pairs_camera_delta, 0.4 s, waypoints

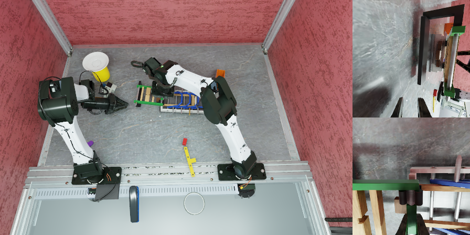R -68 -105 1015, -10 26 96, 99 12 8, 12. L -249 -60 1029, 85 4 53, 49 -41 -77, 18. Camera 917, 0 -46 -89

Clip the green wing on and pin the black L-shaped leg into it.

R: position x=+0 y=+0 z=+0 rotation rx=+0.1 ry=-0.2 rz=-0.5 grip=-12 | L: position x=-26 y=+10 z=-55 rotation rx=+0.6 ry=-3.8 rz=+13.2 grip=+1
